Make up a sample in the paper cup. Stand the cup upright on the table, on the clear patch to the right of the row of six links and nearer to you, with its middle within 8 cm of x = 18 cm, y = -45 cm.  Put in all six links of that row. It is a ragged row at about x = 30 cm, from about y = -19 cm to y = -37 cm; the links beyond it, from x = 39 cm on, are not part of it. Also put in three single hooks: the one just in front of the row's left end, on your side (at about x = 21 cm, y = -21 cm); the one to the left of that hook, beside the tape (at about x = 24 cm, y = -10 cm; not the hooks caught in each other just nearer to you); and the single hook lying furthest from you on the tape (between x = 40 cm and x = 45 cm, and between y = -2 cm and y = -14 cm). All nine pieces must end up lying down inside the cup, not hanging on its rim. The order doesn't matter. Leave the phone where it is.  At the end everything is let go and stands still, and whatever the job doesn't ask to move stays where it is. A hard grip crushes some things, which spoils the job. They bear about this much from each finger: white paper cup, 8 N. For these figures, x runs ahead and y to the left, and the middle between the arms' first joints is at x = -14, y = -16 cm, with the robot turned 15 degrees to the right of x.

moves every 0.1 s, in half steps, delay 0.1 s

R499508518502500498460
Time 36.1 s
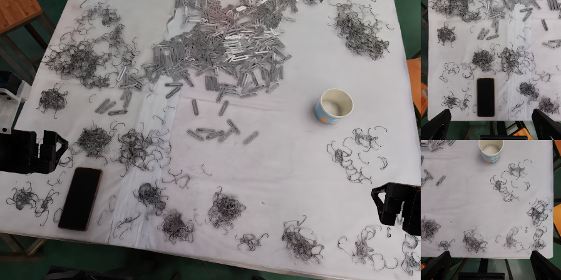C570 R584620269504591541599501488095 L420621293504588547599503486095

R499514536502502496460
R502530572503504490460
R502538602507504487476
R507550634511506481485
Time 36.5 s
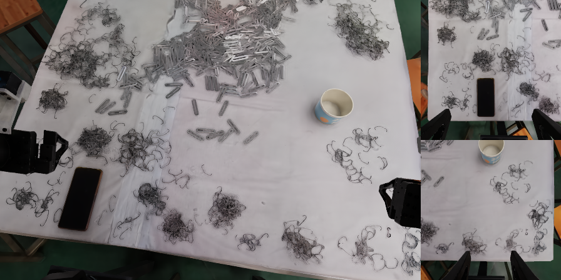C570 R583624274505592540599499489042 L420621293504588547599503486095

R510552654514510479500
R512552668518510474500
R512550674520512474500
R514546673522512474500
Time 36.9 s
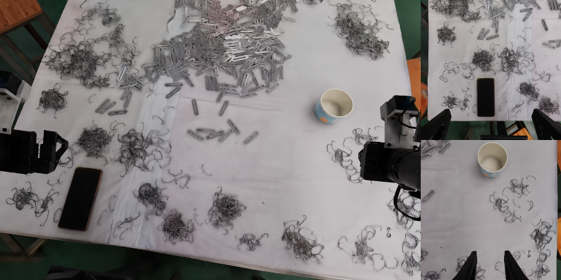C570 R582636295513591539599491489034 L420621293504588547599503486095

R514538675524512474500
R513528680526512474500
R511524680528512474500
R508526674526510474500
